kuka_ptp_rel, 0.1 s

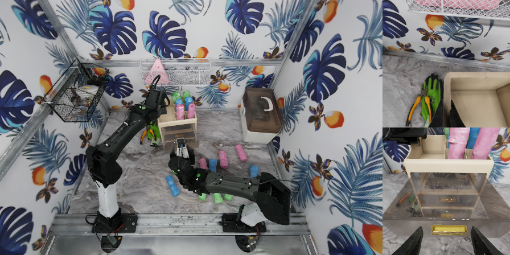R joints 65 84 51 8 52 20, 290 -8 217, 95 16 -27, 17 -99 0, 63. L joints -27 115 116 -42 -30 -23, 522 129 274, 81 14 -57, 17 -99 -1, 8. Camera -116 -58 886, 62 0 -78, 0 -100 0

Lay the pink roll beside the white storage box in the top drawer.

R: PTP_REL {A1 0.48, A2 -0.62, A3 -0.24, A4 -1.02, A5 0.51, A6 0.67}
R: GRIP(64.4)
L: PTP_REL {A1 -0.01, A2 -0.06, A3 -0.13, A4 0.07, A5 -0.01, A6 -0.01}
L: GRIP(0.0)
